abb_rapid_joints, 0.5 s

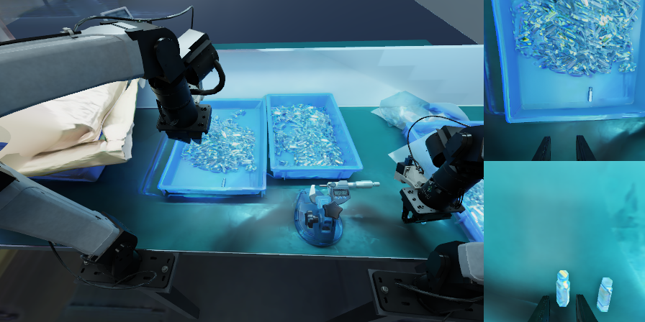R joints -10 78 32 -47 0 -18, 167 -339 16, -4 0 -100, 14 -99 -1, 23. L joints -30 80 70 -68 -8 -30, 251 188 172, 25 1 -97, 0 -100 -1, 24. Camera -121 28 542, 64 9 -76, 9 -99 -4
T_ROB_R: MoveAbsJ [-9.6,77.8,32.4,-47.0,0.2,-17.8], vmax, fine, tool0;
T_ROB_R: g_MoveTo 23.4;
T_ROB_L: MoveAbsJ [-30.5,80.2,70.0,-67.5,-7.6,-29.6], vmax, fine, tool0;
T_ROB_L: g_MoveTo 23.5;

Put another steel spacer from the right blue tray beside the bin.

T_ROB_R: MoveAbsJ [-9.6,76.1,32.3,-46.9,0.3,-17.8], vmax, fine, tool0;
T_ROB_R: g_MoveTo 24.2;
T_ROB_L: g_MoveTo 23.9;
